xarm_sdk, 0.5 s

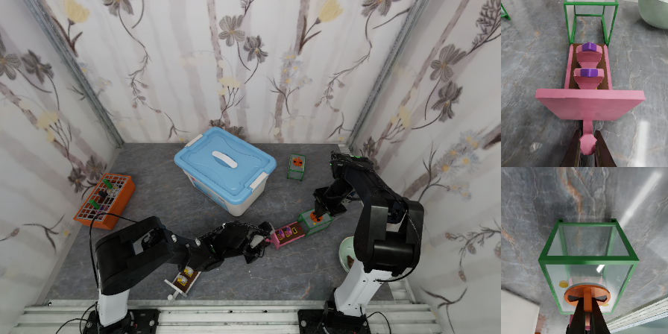R 310 -304 94, -10 27 -96, -92 -39 -1, 6. L 236 -121 28, 32 -78 -53, -93 -38 0, 14. Camera -57 -60 803, 63 -1 -77, 0 -100 1
right.set_servo_cartesian([310.4, -304.3, 93.8, -179.4, 16.6, -66.9])
right.set_gripper_position(54)
left.set_servo_cartesian([236.3, -120.8, 28.1, 180.0, -57.8, -67.7])
left.set_gripper_position(127)

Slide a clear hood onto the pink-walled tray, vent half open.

right.set_servo_cartesian([309.9, -295.6, 92.1, -179.5, 16.7, -65.8])
right.set_gripper_position(0)
left.set_servo_cartesian([236.3, -119.4, 26.3, 179.6, -57.0, -67.5])
left.set_gripper_position(0)
